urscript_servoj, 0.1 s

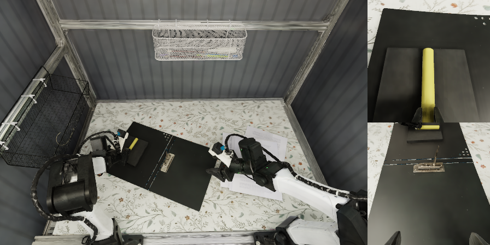R joints 30 72 35 -1 -27 -20, 259 -63 142, 37 75 -55, 89 -45 0, 68. L joints 13 98 38 12 28 24, 389 315 42, 68 -33 -66, -40 -92 5, 13. Camera -120 61 880, 63 -2 -78, -2 -100 0
servoj([0.5192, 1.2639, 0.6168, -0.0239, -0.4638, -0.3468]) # right
rq_move(72) # right
servoj([0.2349, 1.7078, 0.6702, 0.2028, 0.4968, 0.4199]) # left
rq_move(220) # left

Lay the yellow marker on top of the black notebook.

servoj([0.2424, 1.7374, 0.6472, 0.2619, 0.5138, 0.4333]) # left
rq_move(255) # left
